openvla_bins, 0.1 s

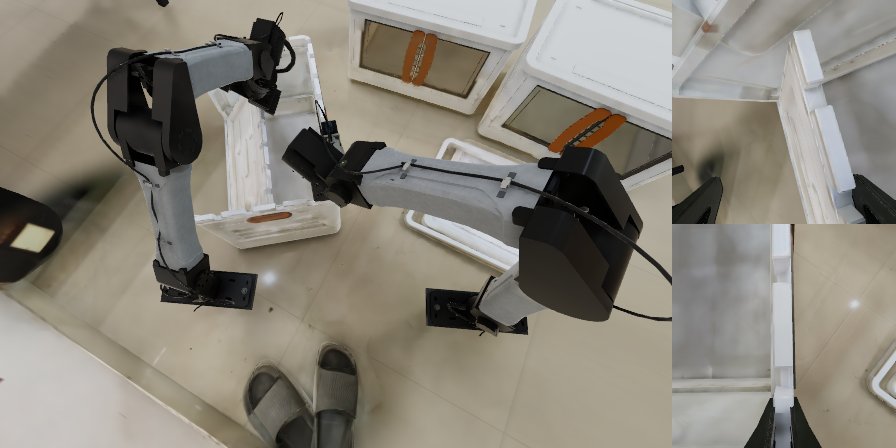R -3 -101 602, -6 -22 97, 99 -16 2, 11. L -242 -352 724, -47 -18 86, 82 27 51, 92. Camera 821, -3 -30 -95

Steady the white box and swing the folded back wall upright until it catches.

128 128 128 128 128 128 0 122 129 129 128 128 128 255
